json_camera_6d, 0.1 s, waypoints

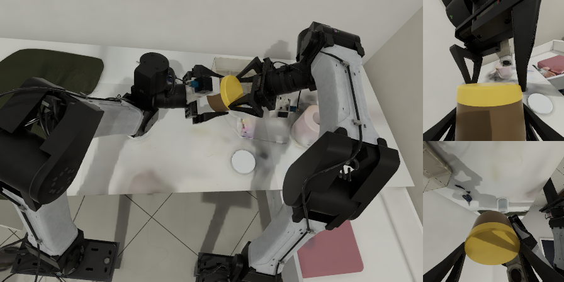R 60 -115 611, -80 11 59, -22 87 -45, 81. L 25 -112 636, 94 -7 32, 8 100 -2, 85. Camera 699, 18 -44 -88
{"right": {"position": [0.060, -0.115, 0.611], "rotation": [0.560, 0.487, 0.670, -0.218, 0.867, -0.449], "gripper": 0.081}, "left": {"position": [0.025, -0.112, 0.636], "rotation": [0.321, -0.042, -0.946, 0.075, 0.997, -0.018], "gripper": 0.085}}

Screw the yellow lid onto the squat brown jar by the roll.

{"right": {"position": [0.060, -0.115, 0.612], "rotation": [0.575, 0.455, 0.680, -0.198, 0.884, -0.424], "gripper": 0.041}, "left": {"position": [0.025, -0.111, 0.638], "rotation": [0.323, -0.054, -0.945, 0.072, 0.997, -0.033], "gripper": 0.095}}
